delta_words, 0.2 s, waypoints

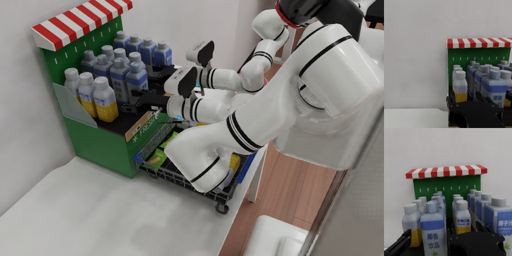R -125 506 848, -88 18 43, 44 0 90, 56. L -169 492 689, -88 17 43, 44 2 90, 59. Camera 783, 0 65 76, 100 0 0

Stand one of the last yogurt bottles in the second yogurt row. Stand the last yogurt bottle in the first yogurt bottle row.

R right 35 up 10 near 15 tipnear 2 ccw 2 tipright 3 open 6 L right 30 near 30 tipnear 3 ccw 2 tipright 15 close 4
